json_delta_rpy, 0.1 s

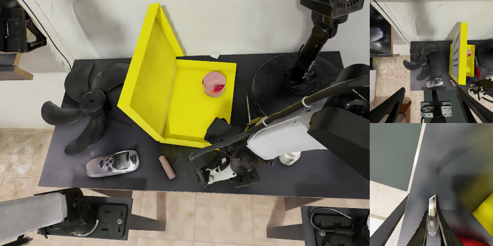R 140 -53 16, -7 11 -99, 94 34 -3, 16. L 273 346 423, 50 -2 -86, -2 -100 1, 92. Camera -13 -2 715, 40 13 -91, 6 -99 -12

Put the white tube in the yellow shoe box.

{"right": {"position": {"x": 0.0, "y": -0.3, "z": 12.2}, "rotation": {"roll": 0.2, "pitch": -0.2, "yaw": 0.0}, "grip": 0.13}}
